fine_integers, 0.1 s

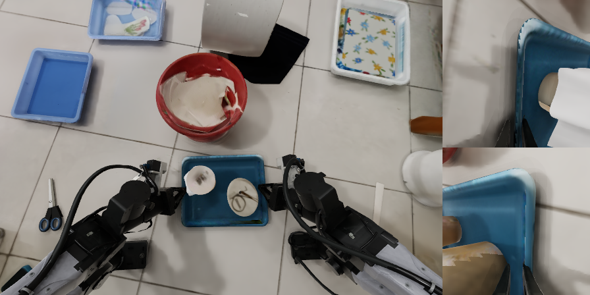R 174 -140 28, 30 51 -81, -1 -84 -53, 12. L 173 112 19, 28 -58 -76, 2 -79 61, 11. Camera 203 -1 557, 19 -3 -98, -4 -100 2
17440,-13991,2810,-25527,1300,-3921,1184,17297,11152,1898,24636,1417,3487,1096

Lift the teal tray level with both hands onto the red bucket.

17254,-14470,2363,-25782,1377,-3865,1281,17396,11118,1980,24563,1365,3596,1031
